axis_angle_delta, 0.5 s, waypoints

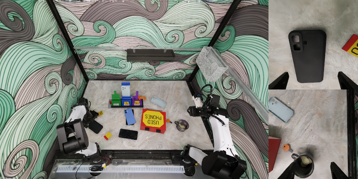R 266 -366 191, 52 3 -85, 6 -100 0, 60. L 233 389 59, 5 1 -100, 84 -54 4, 87. Camera -120 60 894, 64 0 -77, 0 -100 1

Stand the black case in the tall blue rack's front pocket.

right position: 0.0 0.0 0.0; rotation: -0.46 -0.89 -0.03 0.1; gripper: 6.0
left position: -0.9 -0.2 0.0; rotation: -0.30 0.94 0.16 3.3; gripper: 8.7
